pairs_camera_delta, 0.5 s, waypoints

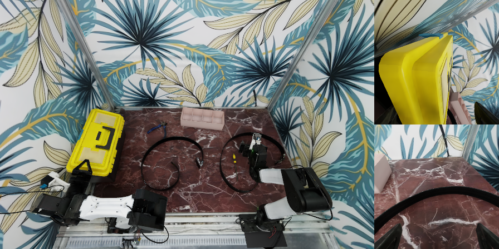R 371 112 941, 22 -48 85, 97 14 -18, 93. L -437 189 691, -18 -63 76, 50 -72 -48, 93. Camera 891, 2 -61 -79

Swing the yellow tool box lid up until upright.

R: position x=+0 y=+0 z=+0 | L: position x=+0 y=-23 z=-25 rotation rx=+2.8 ry=-4.0 rz=+7.0
